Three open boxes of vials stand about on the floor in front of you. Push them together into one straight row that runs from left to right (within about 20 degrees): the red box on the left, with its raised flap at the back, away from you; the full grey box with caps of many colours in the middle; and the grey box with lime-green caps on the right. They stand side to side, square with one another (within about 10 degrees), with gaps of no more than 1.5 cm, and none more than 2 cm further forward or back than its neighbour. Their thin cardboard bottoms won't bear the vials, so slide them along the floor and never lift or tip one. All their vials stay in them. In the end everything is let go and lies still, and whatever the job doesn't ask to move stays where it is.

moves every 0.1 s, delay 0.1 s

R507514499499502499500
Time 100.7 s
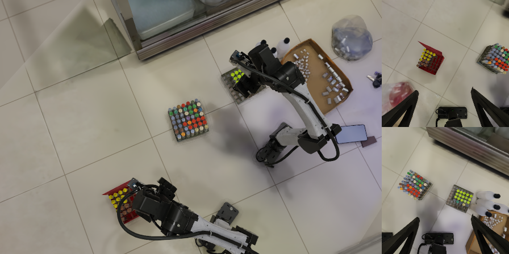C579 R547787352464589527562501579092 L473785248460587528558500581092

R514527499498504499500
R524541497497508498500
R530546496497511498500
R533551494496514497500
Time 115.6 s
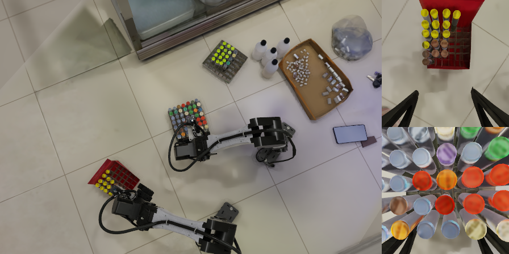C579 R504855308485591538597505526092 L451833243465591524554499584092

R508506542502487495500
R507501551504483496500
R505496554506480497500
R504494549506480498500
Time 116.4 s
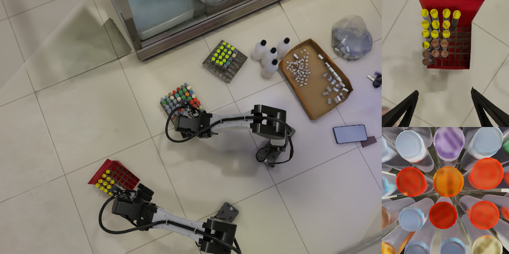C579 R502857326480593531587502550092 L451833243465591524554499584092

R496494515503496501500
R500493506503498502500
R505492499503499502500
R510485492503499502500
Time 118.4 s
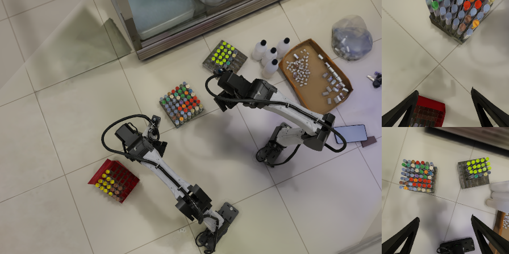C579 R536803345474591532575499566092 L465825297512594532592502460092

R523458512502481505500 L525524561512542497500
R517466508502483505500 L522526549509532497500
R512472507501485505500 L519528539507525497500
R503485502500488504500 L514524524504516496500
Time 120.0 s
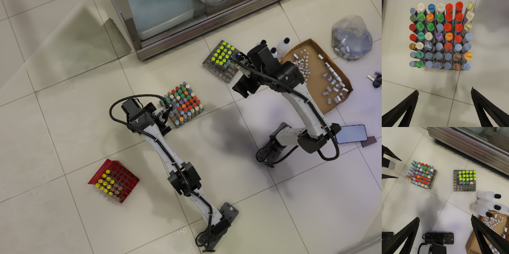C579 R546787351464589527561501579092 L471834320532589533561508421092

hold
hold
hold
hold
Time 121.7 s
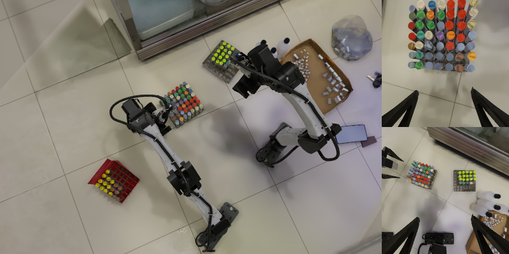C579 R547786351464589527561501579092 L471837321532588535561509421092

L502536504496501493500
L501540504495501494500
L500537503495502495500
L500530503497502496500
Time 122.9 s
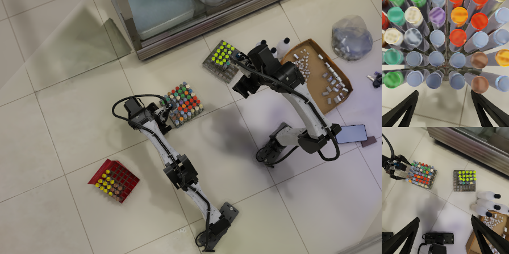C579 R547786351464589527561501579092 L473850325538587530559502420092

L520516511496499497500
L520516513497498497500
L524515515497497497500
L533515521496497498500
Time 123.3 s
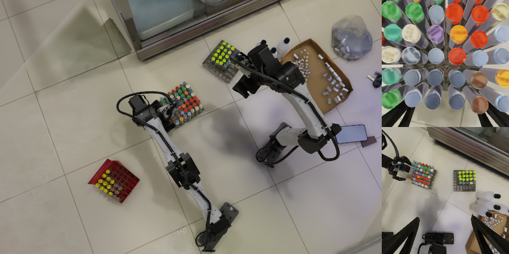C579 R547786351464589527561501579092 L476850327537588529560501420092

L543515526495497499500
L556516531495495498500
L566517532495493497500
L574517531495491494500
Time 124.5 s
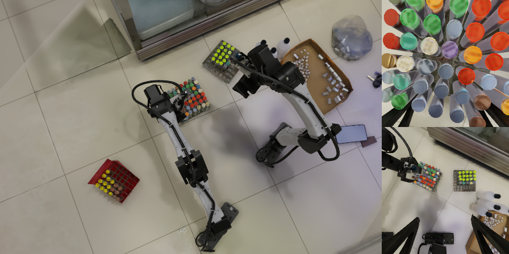C579 R547786351464589527561501579092 L485849336527591531566506425092

L498502501
L498502501
L498503500
L499505499
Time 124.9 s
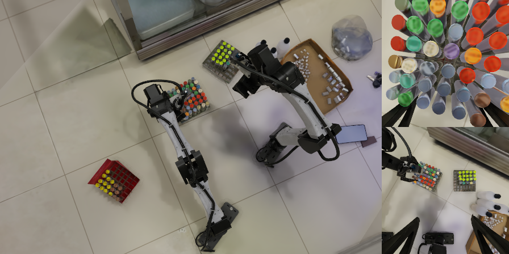C579 R547787351464589527561501579092 L484848336527591533565508425092

L499507498
L499507498
L499505499
L499502499
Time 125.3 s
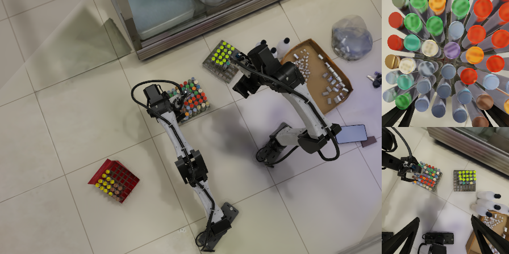C579 R547787351464589527561501579092 L484849336528590532565507425092

hold
hold
L498490498500500500460
L496480496500500500460
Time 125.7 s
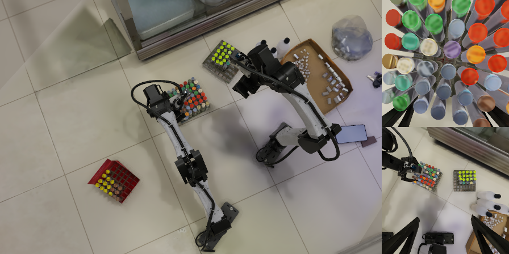C579 R547787351464589527561501579092 L485849335529591531566505425082

L494471500504500502460
L492464503509500504476
L493460502510500504486
L492451501510499505500
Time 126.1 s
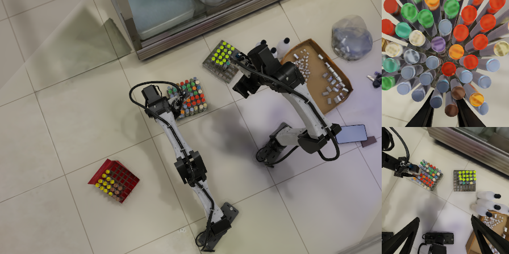C579 R547787351464589527561501579092 L484847333530591528566501425032

L492451501510499505500
L492452502510500505500
L492452502510500505500
L492452503511500505500
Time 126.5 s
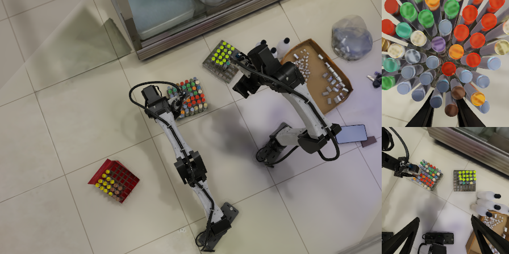C579 R547787351464589527561501579092 L484847333530591529566501425032

L492452503511499506500
L492452503510500506500
L493455502509500505500
L496466503508500504500
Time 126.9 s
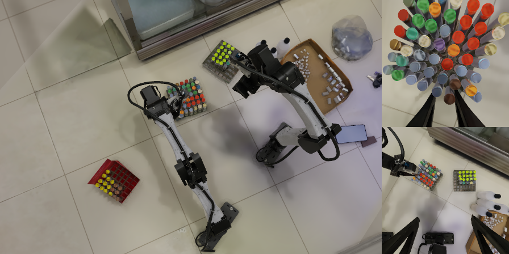C579 R547787351464589527561501579092 L483841332529590532567505426031

L501486505504500502500
L506507501
L506519500495500497500
L505520499495500497500
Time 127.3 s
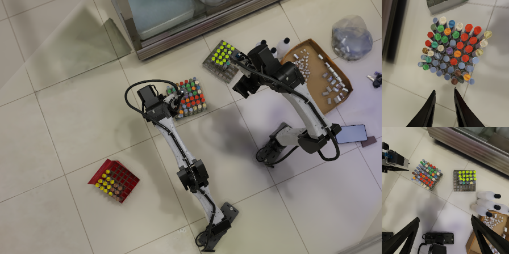C579 R547787351464589527561501579092 L480830334524588541566516427030

L504519499496500498500
L503518499496500498500
L503515499496500498500
L503511500497500499500
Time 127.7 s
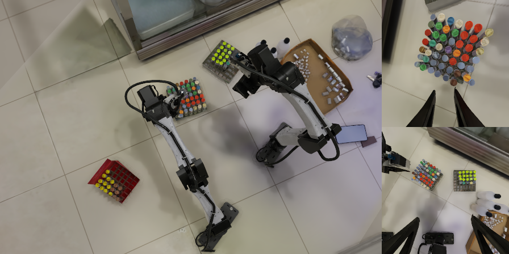C579 R547787351464589527561501579092 L481833333525589539567513427030

L502504500
L502497500
L501496500
L500496500
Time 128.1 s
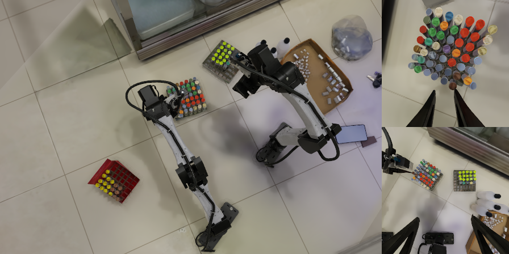C579 R547787351464589527561501579092 L481836333526589537566511426030

L499496500
L499496500
L499496500
L499496500
L499497500
L492496496504504501500
L485495492506509502500
L485499488508515502495
L483500487511519502495
L486504486512522502495
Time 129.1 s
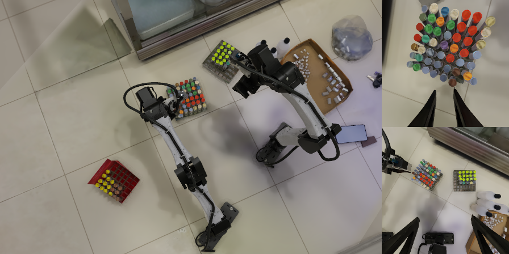C579 R547787351464589527561501579092 L479837332528589537561513422027

L490503489514524503500
L495505491514524503500
L496506492513523502500
L497507494510518501500
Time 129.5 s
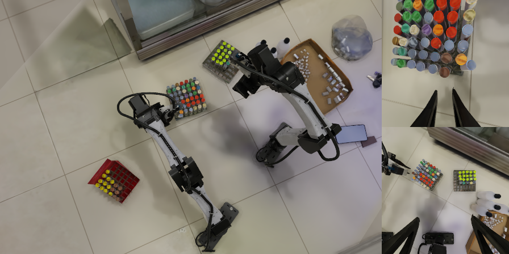C579 R547787351464589527561501579092 L475843328534586537544520412024

L498511497508513500500
L500517497504508499500
L501522497501505498500
L501518497500503497500
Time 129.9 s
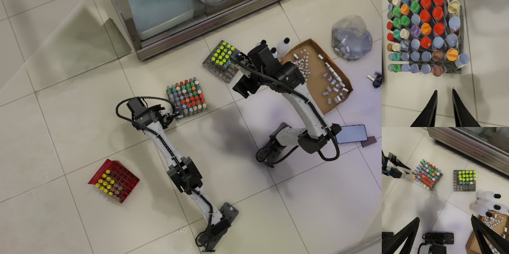C579 R547787351464589527561501579092 L474845328537585538532527409024

L502520498498502496500
L503524498497501496500
L502523499498501496500
L503518500498501497500
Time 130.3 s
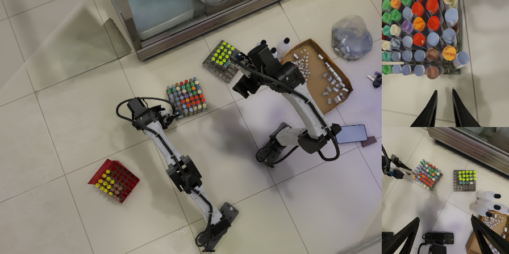C579 R547787351464589527561501579092 L474848328538585536532525409024

L503516500498501497500
L504517501498501497500
L506515503
L508512504499501498500
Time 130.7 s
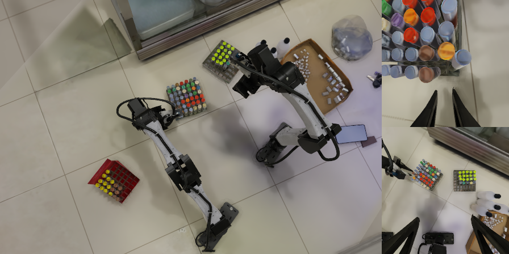C579 R547787351464589527561501579092 L475851327539585535532523408024

L508510502
L505510501
L502510500
L501510499
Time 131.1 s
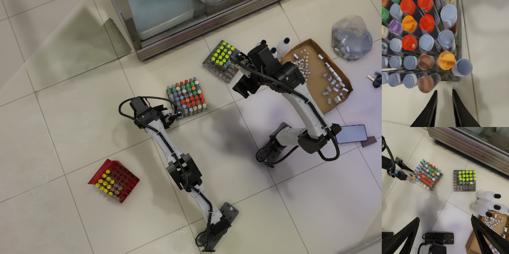C579 R547787351464589527561501579092 L476851328539585534531522408024

L501510499
L501510499
L502510499
L502510498
L502508498
L501504499
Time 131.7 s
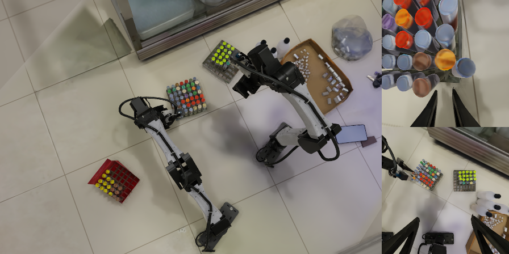C579 R547787351464589527561501579092 L477853328540585533532521408024

hold
hold
hold
hold
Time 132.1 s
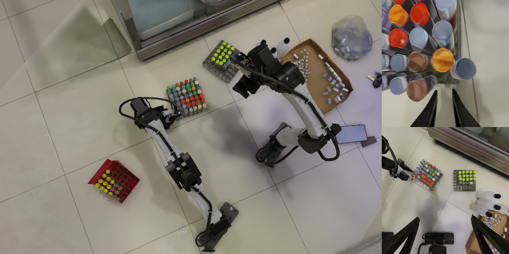C579 R547787351464589527561501579092 L477854328541585533532521407024

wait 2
L502499501
L505500502499500500500
L508499503
L509499504498500500500
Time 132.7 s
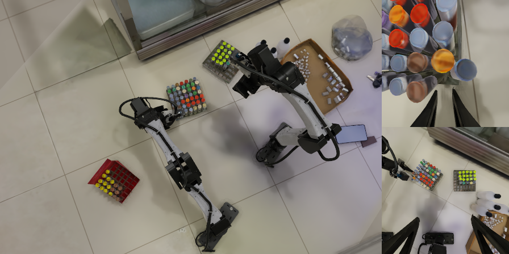C579 R547787351464589527561501579092 L477854328541585533532521408024

L511499505
L511498505498500500500
L510498504
L510498504498499500500
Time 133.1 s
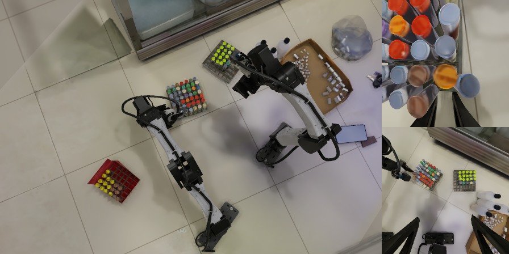C579 R547787351464589527561501579092 L479854329541585532533519408024

L513498505497499500500
L516498506497499500500
L518497507
L521496507498500499500
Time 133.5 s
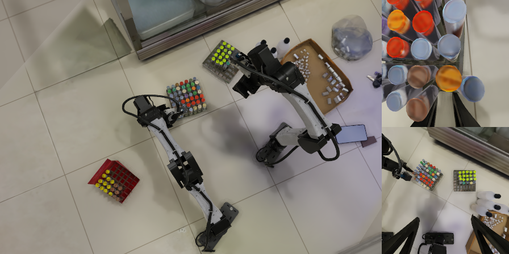C579 R547787351464589527561501579092 L479855329540586531536517408024

L523495508498500498500
L526494508498500497500
L528493509498500497500
L529492509499500496500
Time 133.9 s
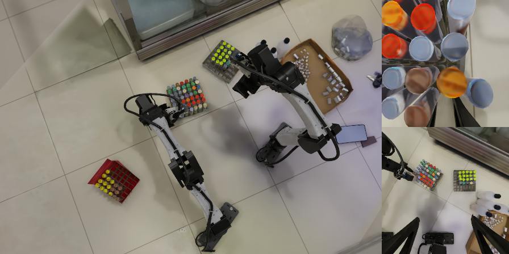C579 R547787351464589527561501579092 L481855329538588529538514409024

L529492508499499496500
L529491507498499495500
L529488507498498495500
L529486509499498495500
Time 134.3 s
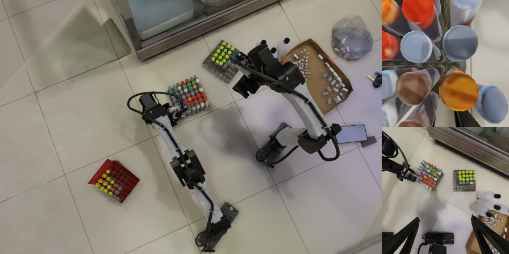C579 R547787351464589527561501579092 L483857329538589527542510410024

L529486508498498495500
L530485507498498495500
L530485507498498495500
L529485507499498495500
